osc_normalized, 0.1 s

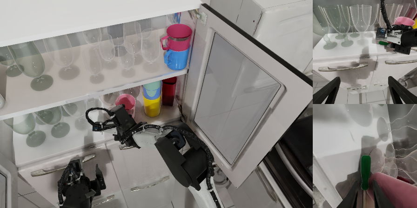R 533 -38 32, 72 14 -67, 68 -30 67, 27. L 341 118 104, 93 -10 -35, -11 -99 0, 87. Camera -30 -9 866, 58 -20 -79, -33 -94 0

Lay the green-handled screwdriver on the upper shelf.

[0.007, -0.003, -0.012, 0.000, 0.000, 0.000, 0.40, 0.000, 0.000, 0.000, 0.000, 0.000, 0.000, -0.85]
